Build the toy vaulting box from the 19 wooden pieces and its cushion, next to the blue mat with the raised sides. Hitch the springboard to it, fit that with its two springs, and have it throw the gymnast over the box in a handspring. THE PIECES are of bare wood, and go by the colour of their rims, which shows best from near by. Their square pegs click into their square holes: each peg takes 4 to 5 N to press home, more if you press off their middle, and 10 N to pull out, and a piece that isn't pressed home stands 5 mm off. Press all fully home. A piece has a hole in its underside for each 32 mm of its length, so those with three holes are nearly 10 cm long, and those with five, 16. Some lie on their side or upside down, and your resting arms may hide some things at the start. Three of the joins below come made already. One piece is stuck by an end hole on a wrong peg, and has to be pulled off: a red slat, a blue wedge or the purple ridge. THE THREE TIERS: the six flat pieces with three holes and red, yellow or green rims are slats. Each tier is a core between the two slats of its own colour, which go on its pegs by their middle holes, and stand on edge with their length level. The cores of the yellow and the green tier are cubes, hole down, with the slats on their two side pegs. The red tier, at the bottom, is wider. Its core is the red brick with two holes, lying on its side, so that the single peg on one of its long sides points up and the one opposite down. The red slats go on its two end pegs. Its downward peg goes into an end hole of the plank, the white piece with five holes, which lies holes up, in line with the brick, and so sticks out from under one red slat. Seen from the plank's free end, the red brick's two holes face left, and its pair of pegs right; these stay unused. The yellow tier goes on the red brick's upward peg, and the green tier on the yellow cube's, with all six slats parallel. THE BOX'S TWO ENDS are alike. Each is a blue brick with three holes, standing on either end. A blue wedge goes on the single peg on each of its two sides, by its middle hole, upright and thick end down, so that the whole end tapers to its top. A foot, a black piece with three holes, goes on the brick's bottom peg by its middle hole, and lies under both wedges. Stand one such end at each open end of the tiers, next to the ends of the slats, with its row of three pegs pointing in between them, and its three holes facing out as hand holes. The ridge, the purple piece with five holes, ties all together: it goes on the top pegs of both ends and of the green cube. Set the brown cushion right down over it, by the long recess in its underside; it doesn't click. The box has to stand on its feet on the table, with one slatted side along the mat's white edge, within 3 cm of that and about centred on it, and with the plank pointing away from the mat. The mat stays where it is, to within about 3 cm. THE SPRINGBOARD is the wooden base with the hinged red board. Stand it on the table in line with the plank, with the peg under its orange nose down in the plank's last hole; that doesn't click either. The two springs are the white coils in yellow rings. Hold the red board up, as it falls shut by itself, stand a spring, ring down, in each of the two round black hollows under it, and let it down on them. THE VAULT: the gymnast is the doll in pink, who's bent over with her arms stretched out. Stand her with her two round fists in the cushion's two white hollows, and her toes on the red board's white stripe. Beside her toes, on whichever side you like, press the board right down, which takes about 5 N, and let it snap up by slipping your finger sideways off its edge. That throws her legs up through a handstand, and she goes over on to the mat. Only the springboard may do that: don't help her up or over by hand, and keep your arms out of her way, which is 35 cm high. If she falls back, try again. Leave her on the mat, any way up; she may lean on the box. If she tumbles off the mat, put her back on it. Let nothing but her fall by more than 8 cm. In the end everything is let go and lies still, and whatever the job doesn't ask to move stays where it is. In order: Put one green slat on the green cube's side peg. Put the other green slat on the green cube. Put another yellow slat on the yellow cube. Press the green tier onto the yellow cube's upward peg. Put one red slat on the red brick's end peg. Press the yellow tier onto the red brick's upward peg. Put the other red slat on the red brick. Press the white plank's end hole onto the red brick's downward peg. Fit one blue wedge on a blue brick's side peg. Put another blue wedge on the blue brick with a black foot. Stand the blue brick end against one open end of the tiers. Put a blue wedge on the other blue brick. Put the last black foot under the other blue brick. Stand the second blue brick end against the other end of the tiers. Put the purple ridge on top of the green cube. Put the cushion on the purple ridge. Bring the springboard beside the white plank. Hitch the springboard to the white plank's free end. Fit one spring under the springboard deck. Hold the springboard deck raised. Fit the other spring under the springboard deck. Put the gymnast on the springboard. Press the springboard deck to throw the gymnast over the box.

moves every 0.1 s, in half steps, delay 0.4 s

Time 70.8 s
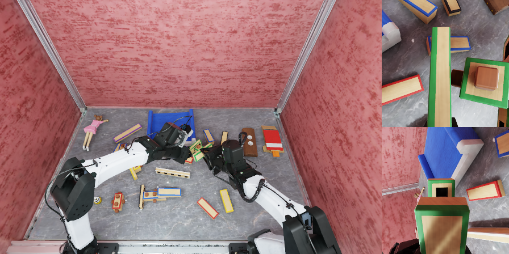C549 R512679372445549568528587460030 L498689374556577532575470442015

R470478499505486510490 L556500471497518488490
R466470499507484511490 L560504469497520488490
R463482489501482510490 L564490478503520484490
R460496481497478508490 L567478488508520479490
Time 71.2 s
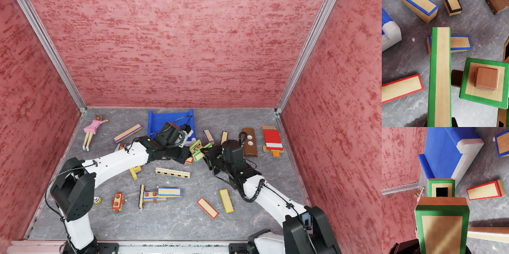C549 R512679372445549567528587460030 L498689374555577533576470442015

R460496481497478508490 L567476488508520479490
R458496479497478508490 L569476488508520479490
R466472497507484509490 L560502471499522486490
R473450512517490513490 L550526454487524493490
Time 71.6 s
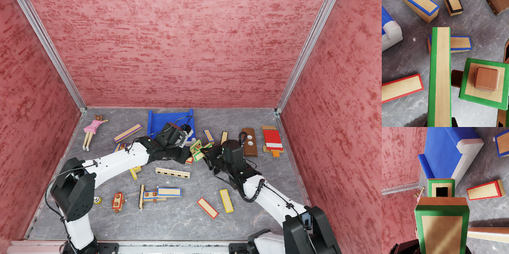C549 R512679372445549567528587460030 L498689374554577533577470443015

R473444516519490512490 L548530450486526495490
R473444516519490512490 L546530452486524495490
R475446516519492512490 L544532452486524495490
R470458507513488511490 L549518462489532483490
R466470499507484509490 L554506471489540469490
R470476499505486510490 L550504472487544463490
